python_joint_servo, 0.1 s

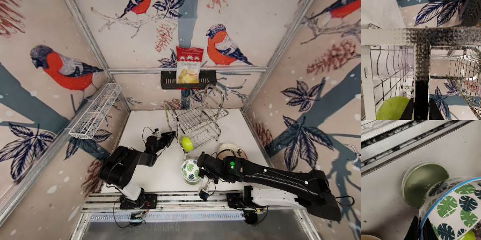R joints 68 72 56 -53 1 -90, 109 -51 138, 14 32 -94, 37 86 35, 5. L joints -18 98 26 66 27 -87, 372 108 146, 71 -70 -10, 6 -8 100, 19. Camera -48 62 797, 64 0 -77, -1 -100 -1
right.servo_j([1.179, 1.255, 0.973, -0.921, 0.024, -1.569])
right.gripper.move(0.005)
left.servo_j([-0.309, 1.704, 0.456, 1.159, 0.474, -1.511])
left.gripper.move(0.019)

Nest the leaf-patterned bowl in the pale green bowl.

right.servo_j([1.186, 1.262, 0.948, -0.900, 0.025, -1.560])
right.gripper.move(0.000)
left.servo_j([-0.304, 1.704, 0.456, 1.154, 0.474, -1.510])
left.gripper.move(0.005)
